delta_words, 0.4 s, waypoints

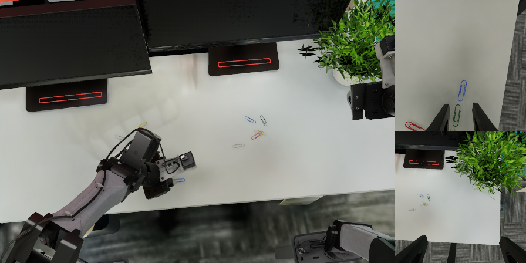R 357 799 327, -4 88 48, 99 -2 11, 92. L -67 1076 211, 47 87 10, 29 -5 -96, 30. Camera 1120, 0 95 30, 100 0 0

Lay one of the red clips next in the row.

R right 0 L left 25 up 10 away 25 tipaway 2 ccw 24 tipleft 1 open 1
